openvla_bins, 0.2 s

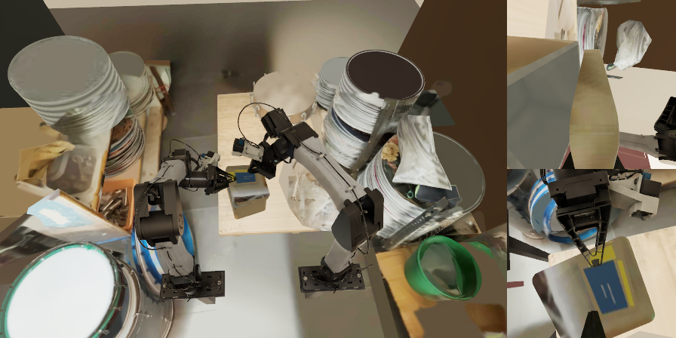R -7 5 859, -58 40 71, 13 -81 57, 0. L -72 39 925, 97 4 24, 22 -58 -78, 20. Camera 964, -1 -52 -85

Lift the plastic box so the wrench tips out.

128 128 128 128 128 128 0 128 131 132 130 131 127 0
